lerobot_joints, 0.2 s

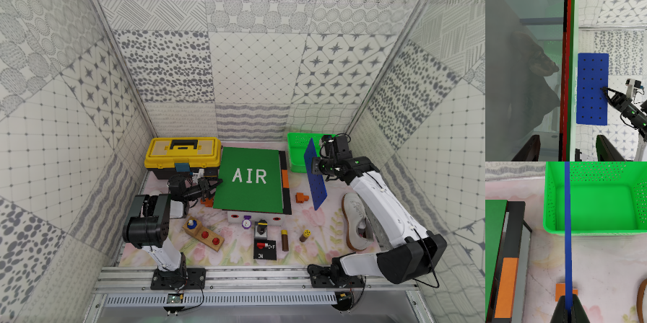R joints 14 78 80 -52 11 13, 360 -247 260, 65 -2 -76, -5 -100 -1, 5. L joints 2 96 29 52 66 -73, 342 164 142, 42 -90 -10, 1 -10 100, 50. Camera -132 80 886, 63 -2 -77, -1 -100 2
{"right_j1.pos": 14.5, "right_j2.pos": 78.1, "right_j3.pos": 80.2, "right_j4.pos": -52.4, "right_j5.pos": 10.6, "right_j6.pos": 13.3, "right_grip.pos": 5, "left_j1.pos": 2.2, "left_j2.pos": 96.3, "left_j3.pos": 29.2, "left_j4.pos": 52.0, "left_j5.pos": 66.2, "left_j6.pos": -73.4, "left_grip.pos": 55}

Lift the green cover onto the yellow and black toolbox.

{"right_j1.pos": 14.5, "right_j2.pos": 78.1, "right_j3.pos": 80.2, "right_j4.pos": -52.4, "right_j5.pos": 10.6, "right_j6.pos": 13.3, "right_grip.pos": 0, "left_j1.pos": 1.2, "left_j2.pos": 96.6, "left_j3.pos": 30.6, "left_j4.pos": 53.4, "left_j5.pos": 63.8, "left_j6.pos": -74.1, "left_grip.pos": 56}
